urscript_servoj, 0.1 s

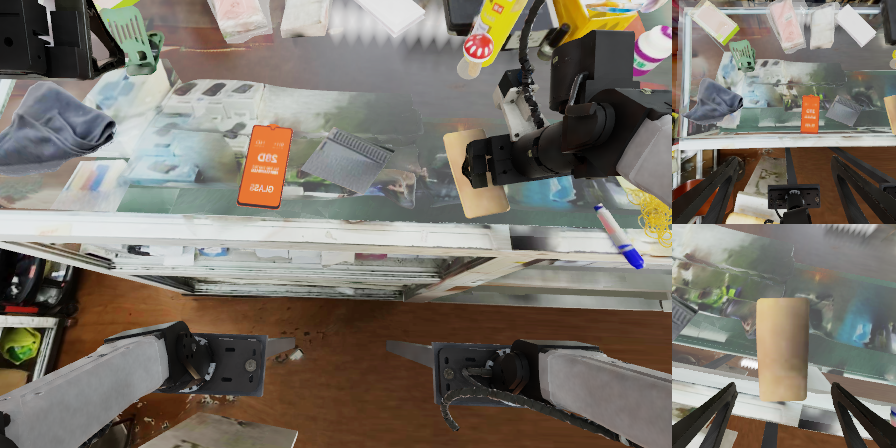R joints 0 83 50 -38 -3 -10, 306 -217 74, 33 6 -94, 20 -98 1, 93. L joints 12 76 99 -84 7 11, 273 271 312, 48 -1 -88, 0 -100 1, 93. Camera 50 20 556, 30 1 -95, 4 -100 0
servoj([0.0057, 1.4485, 0.8799, -0.6673, -0.0610, -0.1827]) # right
rq_move(0) # right
servoj([0.2166, 1.3344, 1.7193, -1.4686, 0.1185, 0.1888]) # left
rq_move(0) # left

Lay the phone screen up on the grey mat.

servoj([0.0096, 1.4679, 0.8490, -0.6224, -0.0626, -0.1872]) # right
